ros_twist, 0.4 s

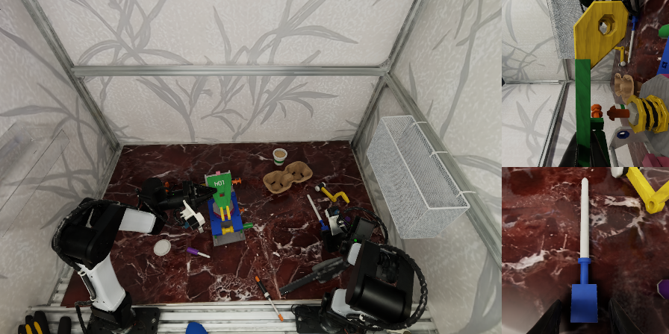R 280 -357 16, 67 18 -72, 26 -97 0, 47. L 347 52 184, 22 -98 1, 1 -1 -100, 10. Camera -121 -72 892, 63 0 -78, -1 -100 0

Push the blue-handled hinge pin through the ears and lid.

right_twist: {linear: {x: 0.001, y: 0.001, z: 0.000}, angular: {x: 0.00, y: 0.00, z: 0.00}}
right_gripper: {position: 0.004}
left_twist: {linear: {x: 0.000, y: 0.000, z: 0.000}, angular: {x: 0.00, y: 0.00, z: 0.00}}
left_gripper: {position: 0.000}
